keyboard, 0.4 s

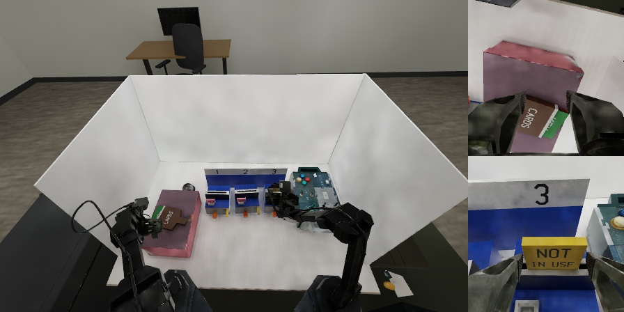R 205 853 576, 6 43 90, 100 0 -7, 65. L -361 781 313, -2 100 9, -99 0 -16, 49. Camera 1010, -2 72 69, 100 3 0

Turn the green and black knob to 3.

R> d11 r18 s47 k3 j5
